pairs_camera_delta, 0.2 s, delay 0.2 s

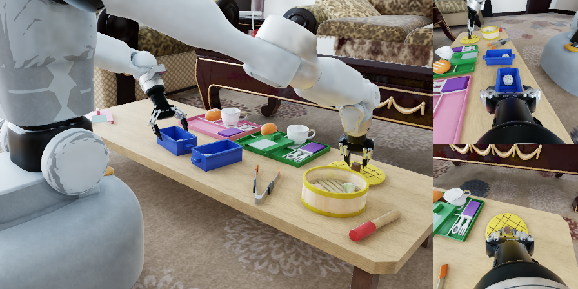R 408 61 1236, 24 63 74, 88 18 -44, 38. L -140 -23 1428, 40 88 -27, -82 21 -53, 100. Camera 733, 1 -93 -37

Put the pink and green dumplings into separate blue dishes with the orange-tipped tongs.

R: position x=-1 y=+0 z=-1 rotation rx=-0.3 ry=-0.1 rz=+0.1 grip=+1 | L: position x=-2 y=-1 z=+2 rotation rx=+0.0 ry=-0.1 rz=+0.2 grip=+1
